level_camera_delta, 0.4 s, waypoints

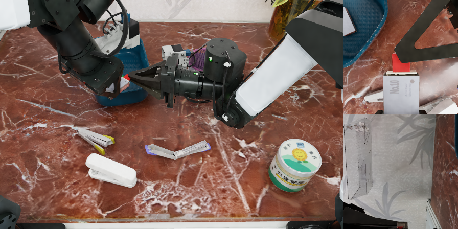R -69 413 455, -98 0 17, 0 100 -2, 3. L -115 406 412, 22 94 26, 77 -1 -64, 30. Camera 571, 2 76 65, 100 -2 0

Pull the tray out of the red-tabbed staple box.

R512502516500500499497 L498502496499499502497
